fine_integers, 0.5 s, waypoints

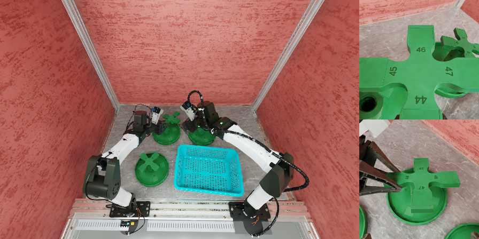R 376 26 277, 55 62 -55, 76 -65 4, 86. L 415 139 193, 59 -68 -43, -63 -72 29, 32. Camera -110 55 878, 63 0 -77, 0 -100 0
37627,2636,27715,-22457,-10711,-12293,8632,41466,13867,19277,21706,-5915,11676,3219

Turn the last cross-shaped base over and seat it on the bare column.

37877,2774,25659,-22930,-11049,-11874,8690,41425,13982,19537,21694,-5972,11741,0
